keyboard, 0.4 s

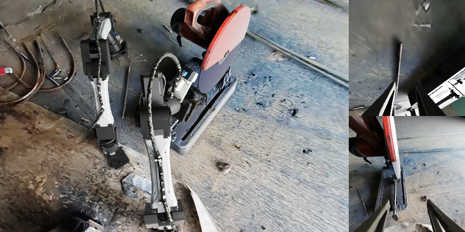R 44 749 519, 57 52 63, 74 0 -67, 70. L -234 1072 937, 32 94 -9, 94 -30 15, 39. Camera 1169, 0 86 52, 100 0 0

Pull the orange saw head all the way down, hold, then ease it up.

R> x1 L> d2 f9 w6 e5 j9 z2
